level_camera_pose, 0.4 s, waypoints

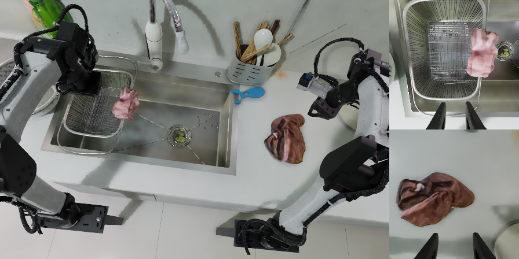R 464 665 361, -7 99 14, 62 -7 78, 42. L -255 667 387, 2 98 21, 99 0 -11, 24. Camera 819, 9 92 38, 100 -10 0
R616666340493599514562493578042 L436667347502598521599500489024

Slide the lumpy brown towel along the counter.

R624679347499600499532501595030 L436667347503598521599500489024
